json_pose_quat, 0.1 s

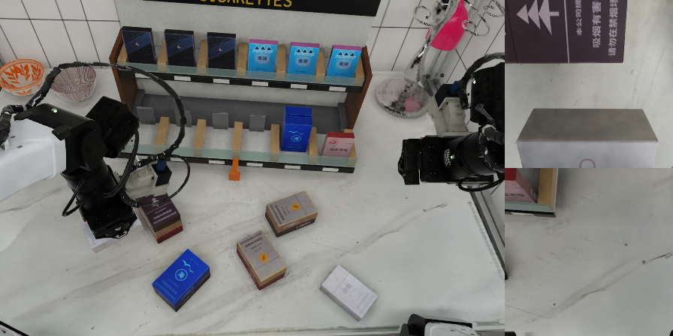R 264 -330 221, 50 -1 -87, -1 -100 0, 84. L 233 192 113, 5 -3 -100, -87 -49 -3, 49. Camera -120 3 742, 59 -7 -80, -5 -100 5
{"right": {"position": [0.264, -0.330, 0.221], "rotation": [0.002, 0.966, -0.004, 0.258], "gripper": 0.084}, "left": {"position": [0.233, 0.192, 0.113], "rotation": [0.001, 0.864, -0.503, 0.029], "gripper": 0.049}}

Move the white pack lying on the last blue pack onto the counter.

{"right": {"rotation": [0.001, 0.966, -0.003, 0.257]}, "left": {"position": [0.280, 0.244, 0.083], "rotation": [-0.004, 0.899, -0.436, 0.046], "gripper": 0.039}}
